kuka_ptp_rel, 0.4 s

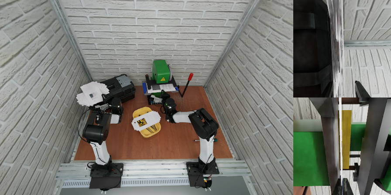R joints 32 117 61 58 25 -91, 512 -77 192, 99 11 1, -1 0 100, 2. L joints -9 108 47 61 -57 -89, 454 375 193, 67 74 -1, 2 -1 100, 31. Camera -105 83 900, 62 -3 -79, -2 -100 3

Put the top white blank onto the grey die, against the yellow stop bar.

R: PTP_REL {A1 0.00, A2 -0.02, A3 0.15, A4 0.11, A5 0.14, A6 -0.15}
R: GRIP(16.4)
L: PTP_REL {A1 0.09, A2 -0.12, A3 -0.15, A4 -0.10, A5 0.20, A6 0.01}
L: GRIP(30.1)
